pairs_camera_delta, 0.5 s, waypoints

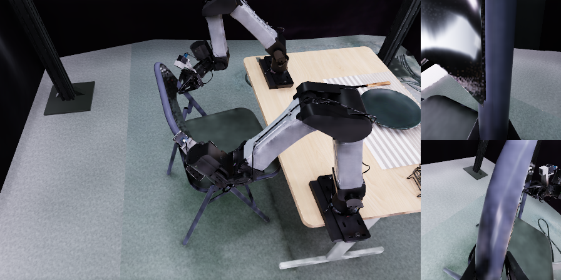R -57 32 866, -48 -31 82, 68 -72 12, 29. L -128 -202 1186, -65 71 -28, -68 -39 62, 20. Camera 761, 0 -64 -77

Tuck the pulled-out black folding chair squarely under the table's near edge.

R: position x=-3 y=+14 z=-3 rotation rx=-1.6 ry=+0.6 rz=-1.7 grip=-29 | L: position x=+25 y=+7 z=-6 rotation rx=-0.9 ry=-0.1 rz=-0.3 grip=-20
